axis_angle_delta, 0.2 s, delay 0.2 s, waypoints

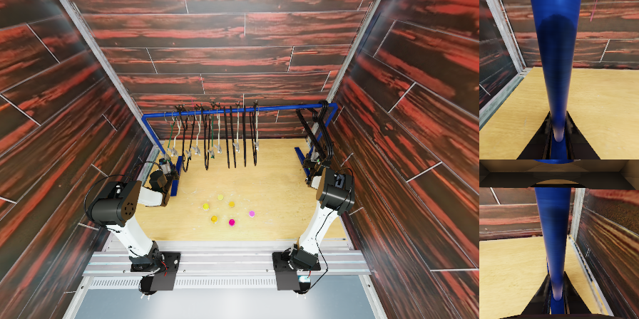R 536 -493 96, 97 -11 -20, -11 -99 0, 16. L 461 333 95, 97 9 -21, 9 -100 0, 16. Camera -47 -63 796, 62 0 -79, -1 -100 0

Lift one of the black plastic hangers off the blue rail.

right position: 0.4 0.1 -0.4; rotation: 0.71 0.67 -0.20 2.1; gripper: 0.1
left position: 0.2 0.2 -0.4; rotation: 0.28 0.82 0.50 1.7; gripper: 0.0
